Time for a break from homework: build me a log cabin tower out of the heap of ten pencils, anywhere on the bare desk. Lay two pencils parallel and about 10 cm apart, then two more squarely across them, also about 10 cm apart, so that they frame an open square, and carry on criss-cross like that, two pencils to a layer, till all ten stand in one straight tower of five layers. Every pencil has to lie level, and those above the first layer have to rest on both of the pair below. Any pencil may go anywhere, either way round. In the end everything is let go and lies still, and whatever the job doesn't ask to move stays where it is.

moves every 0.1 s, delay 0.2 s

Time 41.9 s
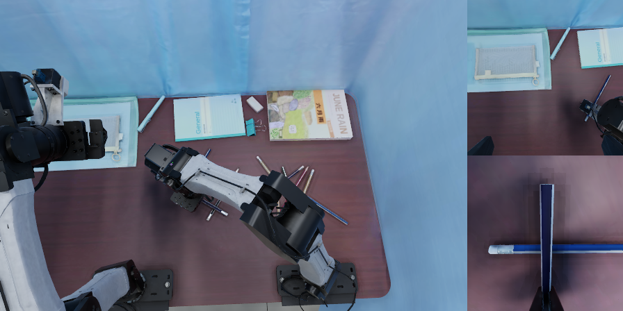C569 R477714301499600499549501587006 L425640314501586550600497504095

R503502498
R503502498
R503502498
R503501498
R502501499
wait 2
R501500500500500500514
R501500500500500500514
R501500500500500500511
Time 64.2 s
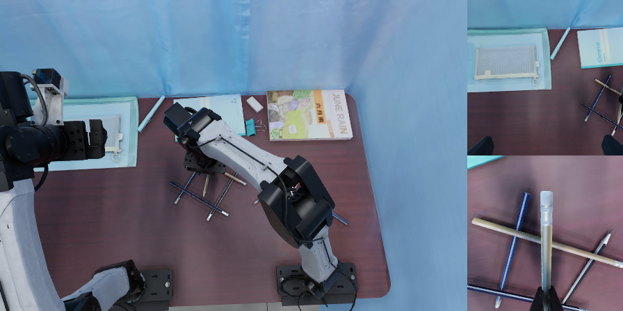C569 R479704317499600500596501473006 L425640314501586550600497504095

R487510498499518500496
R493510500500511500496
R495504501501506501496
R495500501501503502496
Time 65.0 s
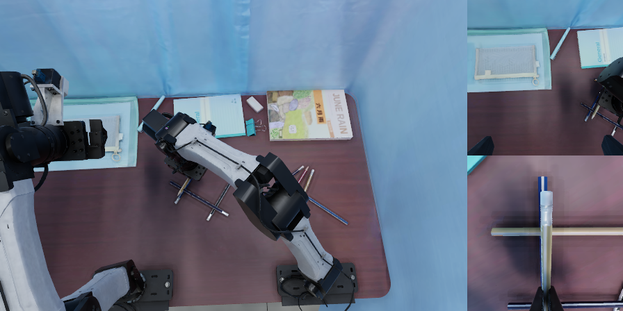C569 R473709317500600500587500451006 L425640314501586550600497504095

R498500499
R498500499
R498500499
R498500499
R498500499
R499500498
R499500498
R499499498
R498498499
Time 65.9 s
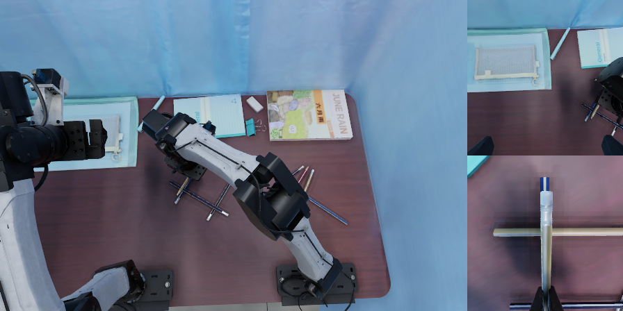C569 R472709317500600500587500451006 L425640314501586550600497504095

R498498499
R498498499
R498498499
R498498499
R498498499
R499498499
R499498499
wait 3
R500502500
R500504500
R500507500
R501510500
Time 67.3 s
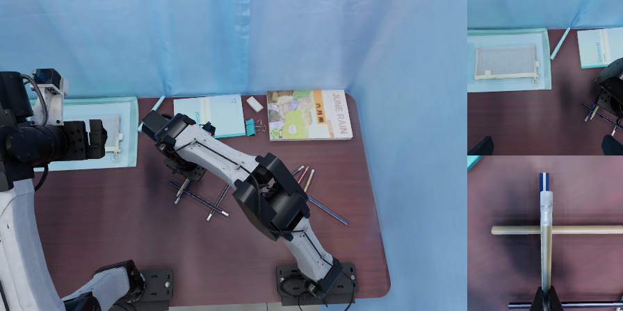C569 R472709316499600500587501451006 L425640314501586550600497504095

R501511500
R501510500
R500507501
R500505501
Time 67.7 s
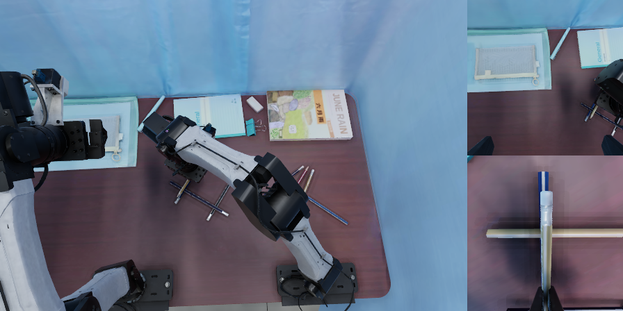C569 R472711316499600500587501451006 L425640314501586550600497504095

R500504501
R501504500
R501505500
R501504500
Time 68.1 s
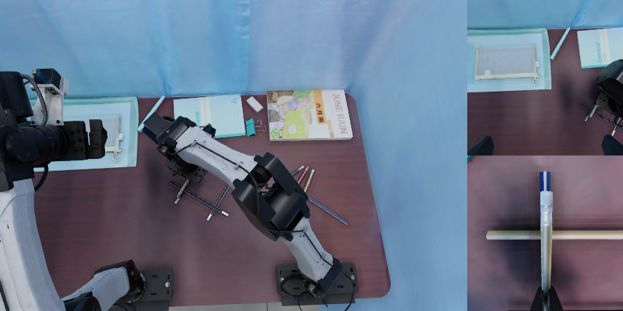C569 R472712316499600500587501451006 L425640314501586550600497504095

R501504500
R501504500
R501504500
R502504500
R502504500
R502505500
R501504500
R501504499
R502504499
R502504500
R502504500
R502504500
R502504500
R502504500
R502504500
R502504499
R501504500
R501503500
R500502501
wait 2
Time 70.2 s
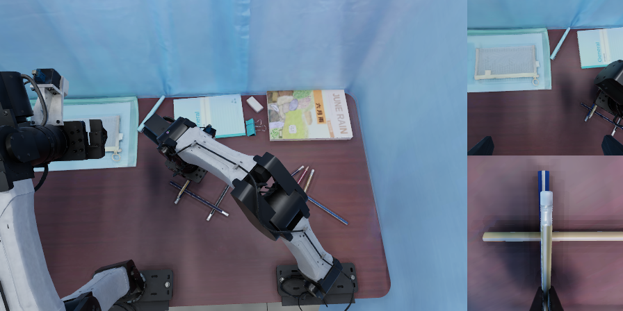C569 R472712316499600500587501451006 L425640314501586550600497504095

R500501501500499499514
R500501501500499500514
R500500501500499500511
hold
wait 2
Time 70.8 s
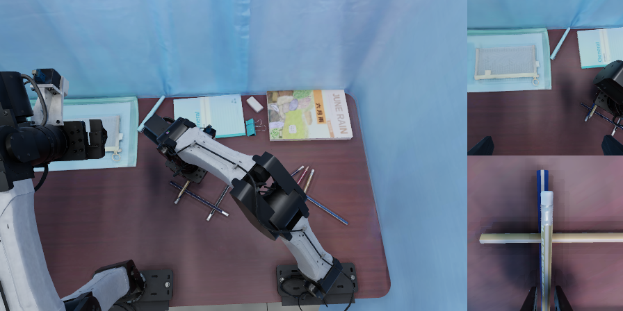C569 R472713316500600500587500451018 L425640314501586550600497504095

R500491501
R500484501
R500469501
R500457501
R512458499501497500500
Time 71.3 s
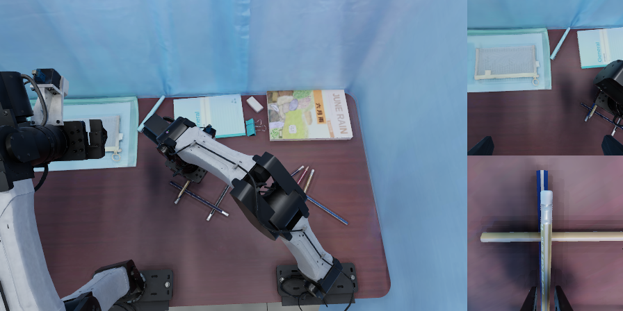C569 R472711316500600500587500451018 L425640314501586550600497504095

R525464495500495499500
R549472490500487499500
R566475491501482500500
R577479492503474501500
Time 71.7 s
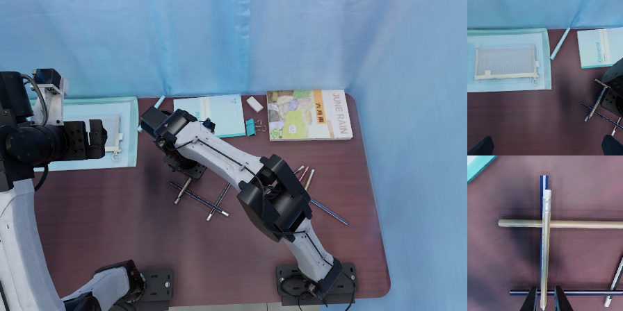C569 R476704315501600499589499455018 L425640314501586550600497504095

R574481496505469503500
R572486498506464504500
R571490499507461503500
R571494499507461503500
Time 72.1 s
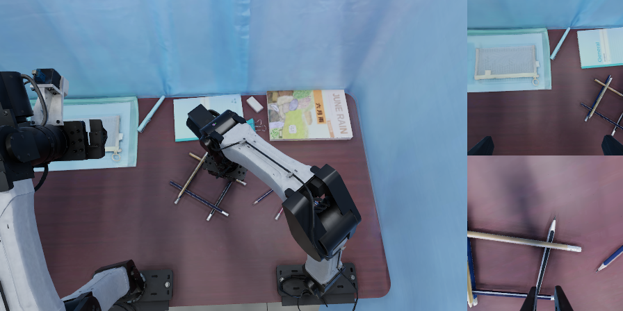C569 R504700311502600496597497476018 L425640314501586550600497504095

R570496499507461503500
R562498500507465502500
R554501501507469502500
R535507502506475501500
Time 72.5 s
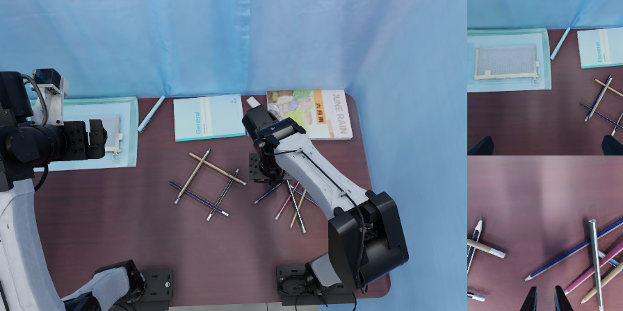C569 R529701309500600498600501505018 L425640314501586550600497504095

R523513503506480501500
R510514505506486501500
R503512506506491501500
R500504509506495501500
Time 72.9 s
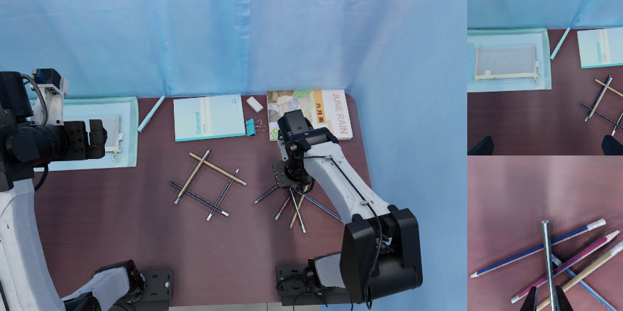C569 R540706308499600498597501524018 L425640314501586550600497504095

R499499509505497501500
R500498507504498501500
R500498504503499501500
R500498504503500501500
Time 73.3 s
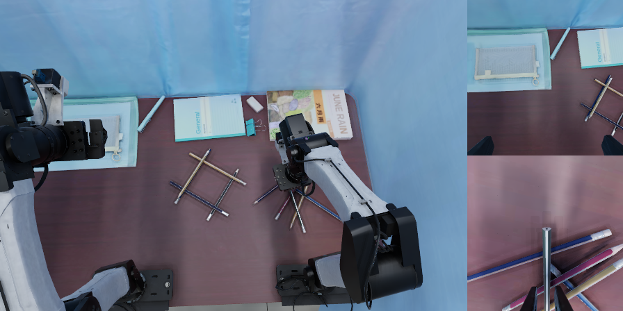C569 R539708309499600501596501528018 L425640314501586550600497504095

R500498503
R501498502
R501498502
R501498501
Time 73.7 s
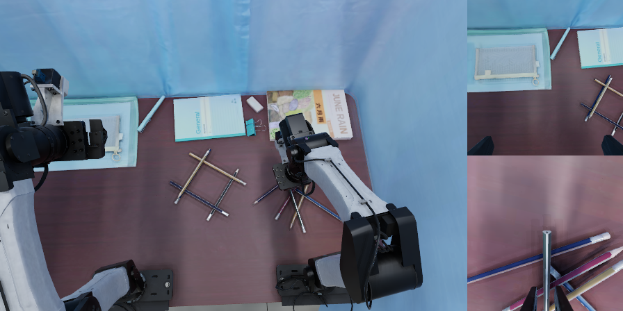C569 R539708310498600502596501528018 L425640314501586550600497504095

R500498502
R500498501
R500497501
R500497501
R500498501
R500497501
R500497501
R500497502
R500497502
R500497502
R500497502
R500497501
R500498501
R500498501
R501498501
R501497502
R500497501
R500497501
R500497501
R500502501
R500506502
R500509502
R500509502
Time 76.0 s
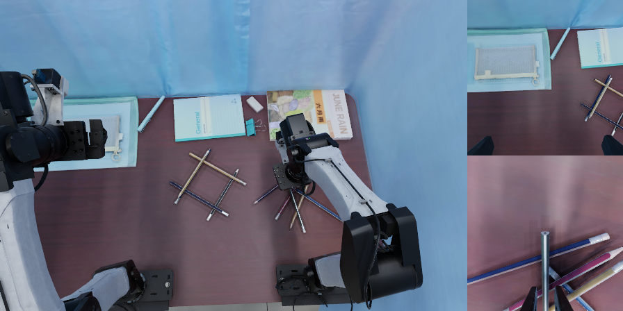C569 R540709310498600502596501527018 L425640314501586550600497504095

R500510502
R500511502
R500511502
R500509503
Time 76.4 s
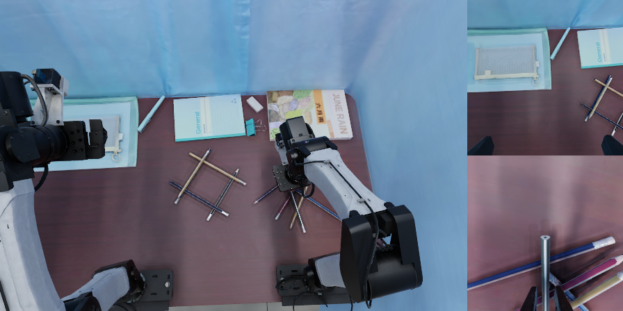C569 R540711310498600503596501527018 L425640314501586550600497504095

R500506502
R500503502
R500502501
hold
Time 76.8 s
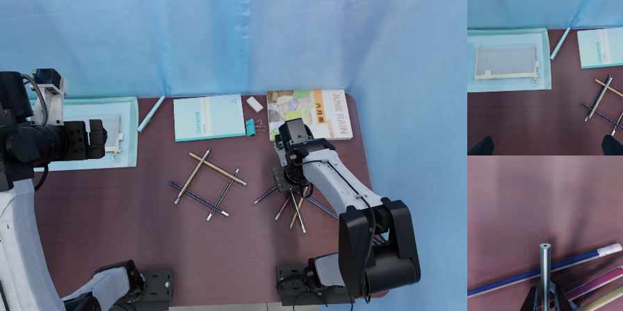C569 R540713310498600504596501527018 L425640314501586550600497504095

hold
hold
hold
hold
hold
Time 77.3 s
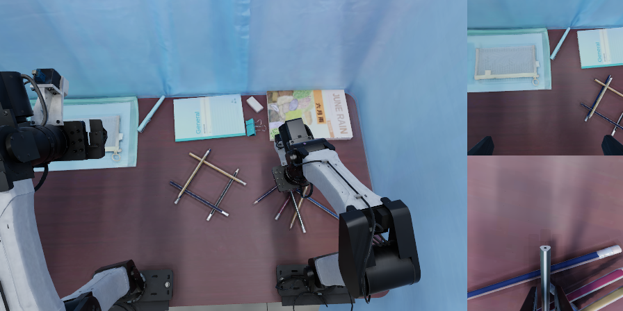C569 R540713310498600504596501528018 L425640314501586550600497504095

hold
hold
R500500500500500500482
R500500500500500500482
R500500500500500500495
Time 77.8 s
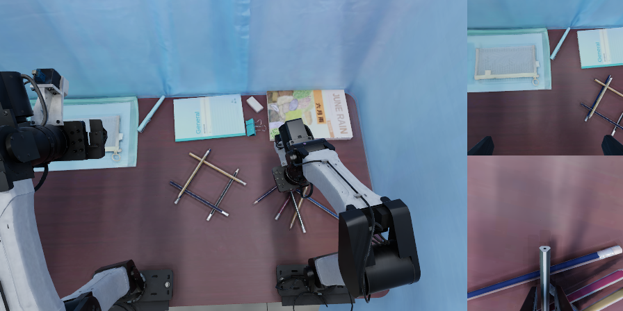C569 R540713310498600504596501528006 L425640314501586550600497504095

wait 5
R500493500
R500485500
R500472500
R500458502
R489457505502505500496
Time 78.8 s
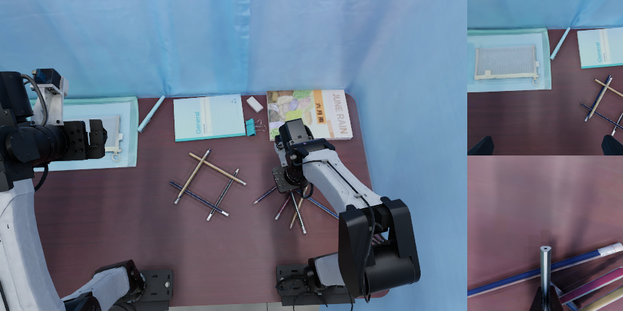C569 R540712309499600502596501528006 L425640314501586550600497504095

R480463503501509500496
R459476501499522500496
R444484501497534500496
R435492504496546500496
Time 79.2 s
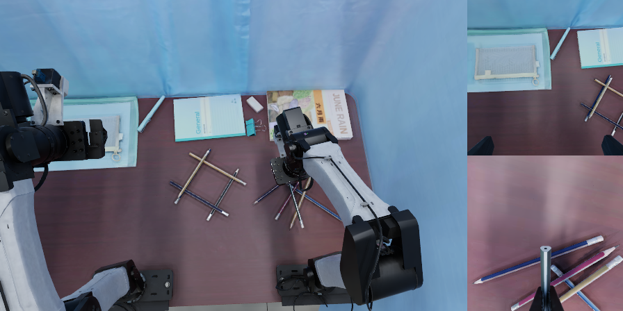C569 R534702312497600505597502523006 L425640314501586550600497504095

R435497507496554499496
R442500507497553499496
R447502506498549499496
R463508503499538500496
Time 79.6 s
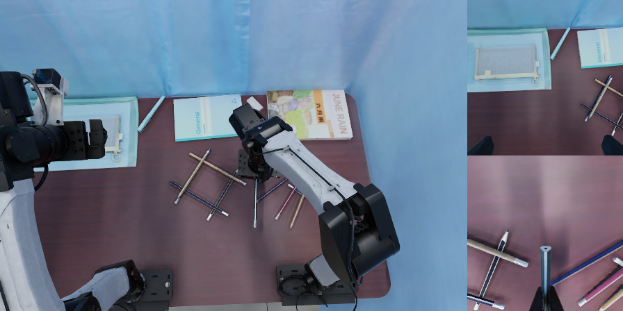C569 R511702313498600501599502485006 L425640314501586550600497504095

R474513502499529500496
R486514501500519500496
R491512503501512500496
R493506503502506501496
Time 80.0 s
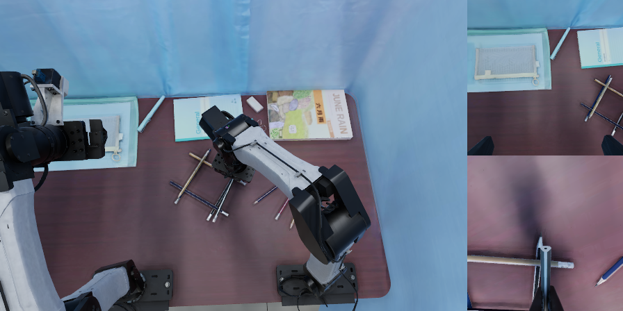C569 R501706314500600498590499456006 L425640314501586550600497504095

R496503501501504501496
R497502499
R498501498
R498501498
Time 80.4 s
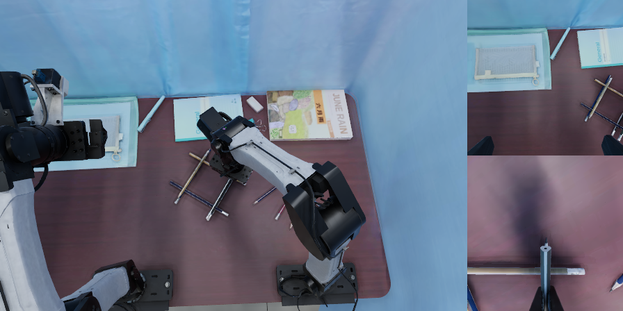C569 R500708315498600500588501452006 L425640314501586550600497504095

R499501498
R499500498
R499500498
R499500498
R499500498
R499500498
R499500498
R499500498
R499500498
R499500498
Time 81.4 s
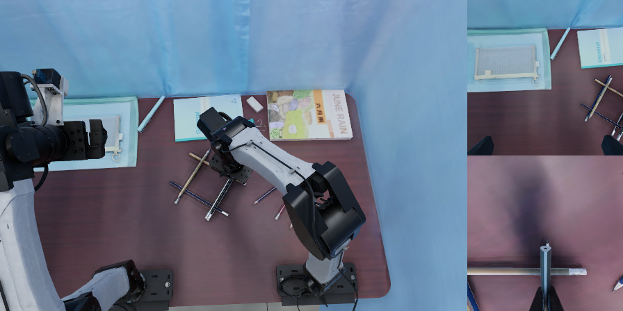C569 R500708315498600500587502451006 L425640314501586550600497504095

hold
hold
hold
hold
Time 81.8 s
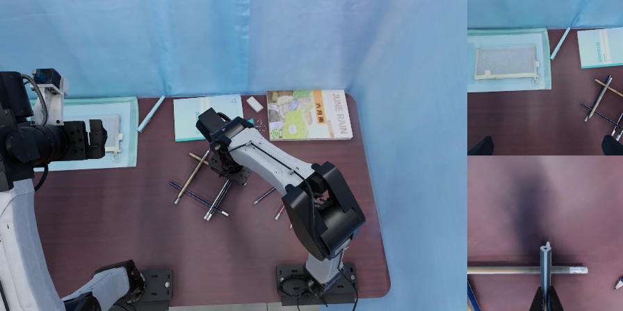C569 R499708314498600500587502451006 L425640314501586550600497504095

R501503499
R500506499
R500509499
R500511500
R500512501
R499510502
R499507503
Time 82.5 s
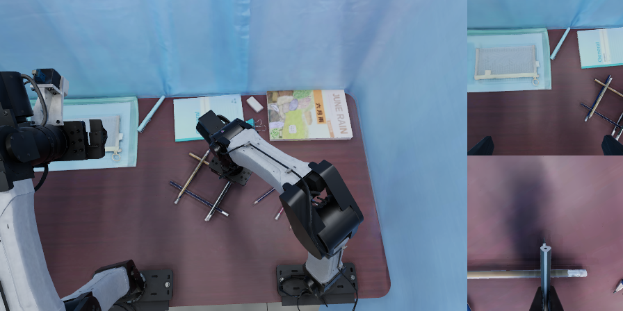C569 R500711313499600498587500451006 L425640314501586550600497504095

R499504503
R499502503
R499502502
R500502502
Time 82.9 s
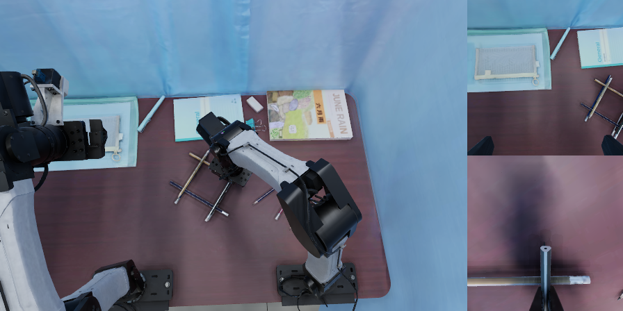C569 R500712314499600499587500451006 L425640314501586550600497504095

R500502502
R500502502
R500502501
R500502501
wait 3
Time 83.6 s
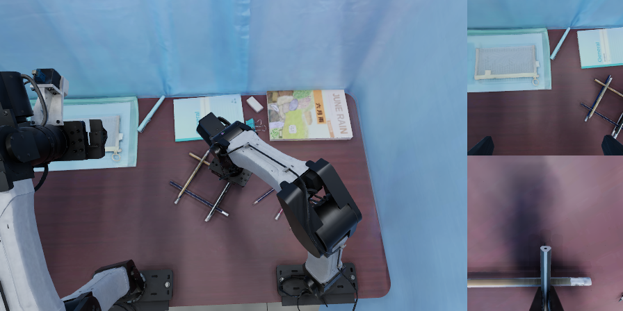C569 R500712314499600499587500451006 L425640314501586550600497504095

hold
hold
hold
hold
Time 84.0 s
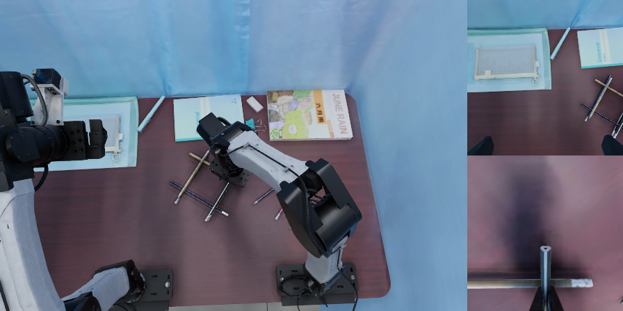C569 R500713314499600499587501451006 L425640314501586550600497504095

R500499501501499499514
R500499501501499499514
R500499501500499499511
hold
hold
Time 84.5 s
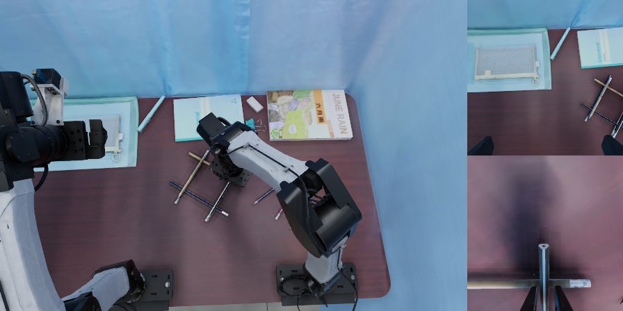C569 R500713314499600499587501451018 L425640314501586550600497504095

hold
R500492501
R500484501
R500472501
R501463500
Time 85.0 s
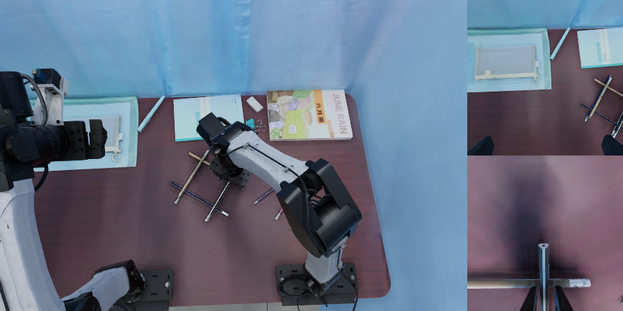C569 R500712314499600499587500451018 L425640314501586550600497504095

R516465495501500500500
R532470489502500500500
R554477483503501499500
R570484480504501497500
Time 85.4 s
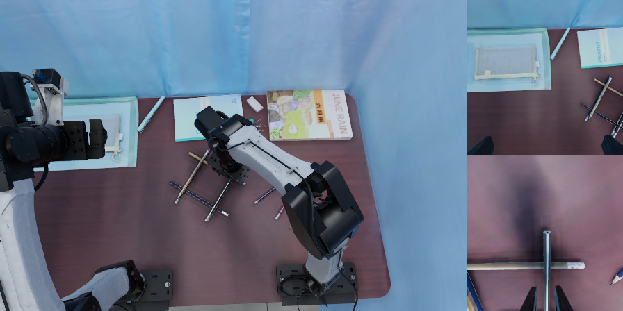C569 R501704314499600500587501451018 L425640314501586550600497504095

R576491480504500497500
R573495481505499497500
R563499486506498498500
R554502489506496498500
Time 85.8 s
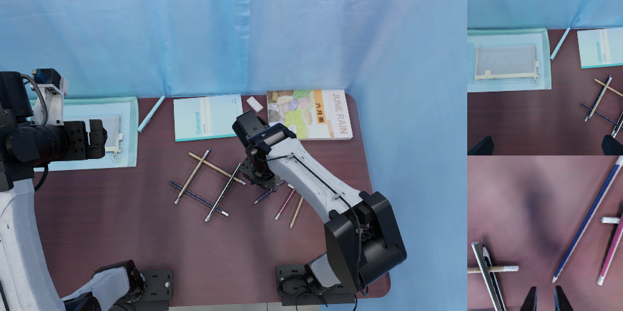C569 R528702306501600501584499446018 L425640314501586550600497504095

R536509495505495499500
R524515499505495499500
R511516503505496500500
R505514506505497500500
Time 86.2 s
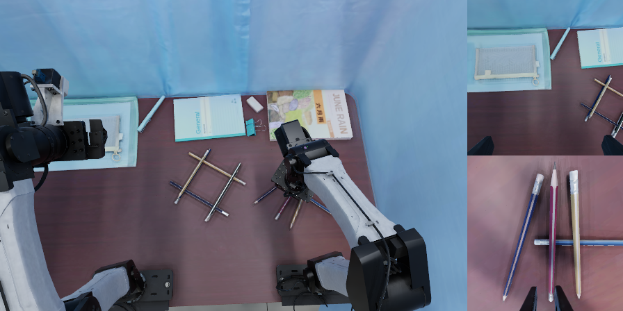C569 R540705303503600502584499446018 L425640314501586550600497504095

R502506509505498500500
R501502508505499500500
R502501505503499500500
R502501503
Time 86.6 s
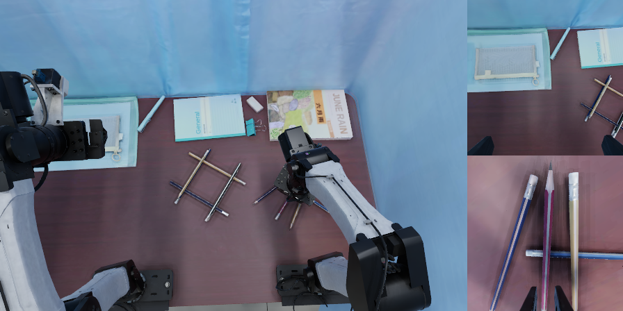C569 R540709303503600505586500448018 L425640314501586550600497504095

R503500502
R503500502
R503500501
R502500501
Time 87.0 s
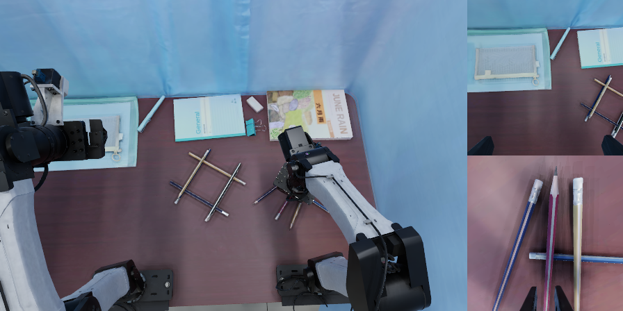C569 R540709304502600505586501449018 L425640314501586550600497504095

R502500501
R502500501
R502500501
R502500501
R502500501
R502500501
R501499501
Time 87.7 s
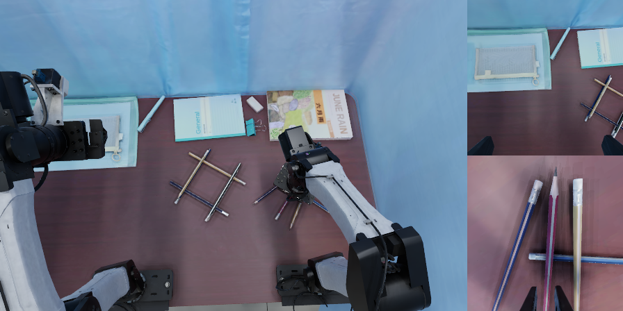C569 R540709304502600505586501449018 L425640314501586550600497504095

hold
hold
hold
hold
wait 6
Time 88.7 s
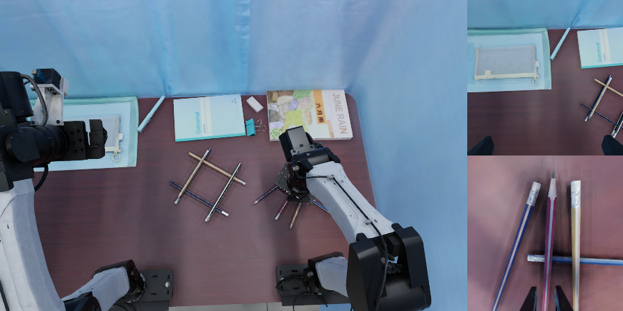C569 R541709304503600506586501449018 L425640314501586550600497504095

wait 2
R501505501500501500500
R501509501
R502512500500502500500
R502513500
R501513501499503500500
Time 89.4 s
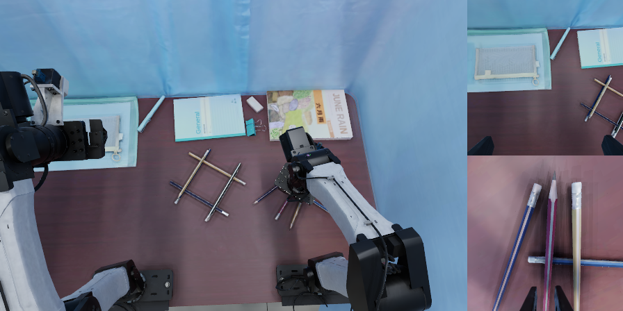C569 R541710304502600507586502449018 L425640314501586550600497504095

R501513502499503500500
R501514501499503500500
R501512500499503500500
R501509500499503500500
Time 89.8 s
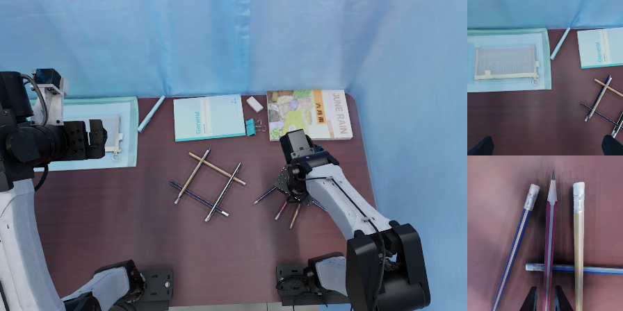C569 R541713304502600508585502448018 L425640314501586550600497504095

R501506501499503500500
R501505500498503500500
R501505499498502500500
R500505498498502500500
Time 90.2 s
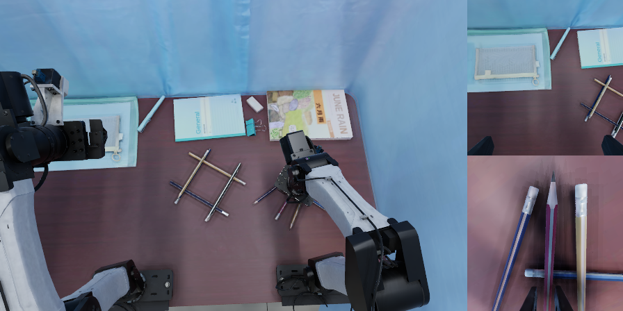C569 R541714305502600508585503447018 L425640314501586550600497504095

R500505498498502500500
R500505498498502500500
R500505498498502500500
R500505498498502500500
R500505498498502500500
R500504498
R500503498
hold
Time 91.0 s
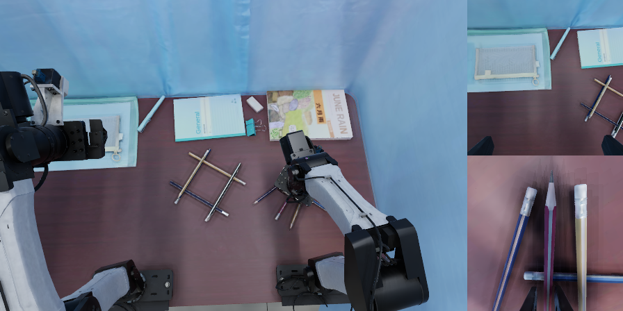C569 R541715304502600507584502446018 L425640314501586550600497504095

hold
hold
hold
R500500500499500500482
R500500500499500500482
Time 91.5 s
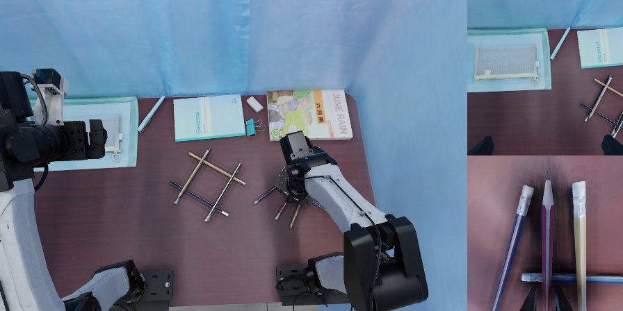C569 R541715304503600507584502446018 L425640314501586550600497504095

R500500500499500500495
hold
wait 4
R500491500
R500483500
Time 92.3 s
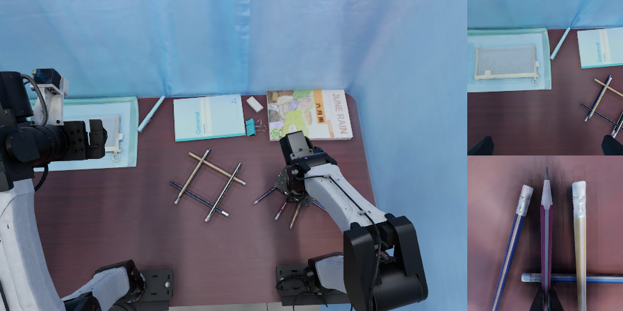C569 R541715304503600506584501446006 L425640314501586550600497504095

R500468500
R499457501
R485458500502491501496
R470467495501483501496
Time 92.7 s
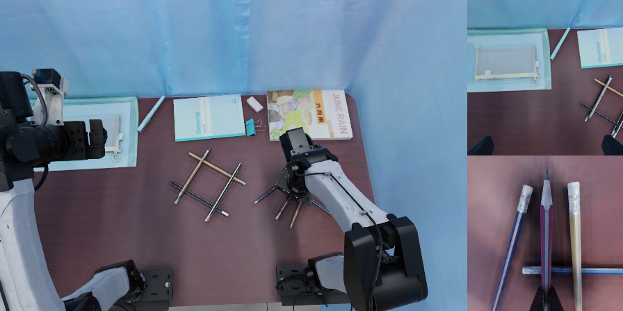C569 R541709305503600505584500446006 L425640314501586550600497504095

R451479491498468501496
R439485490497457501496
R435489493497450501496
R435492494498446501496
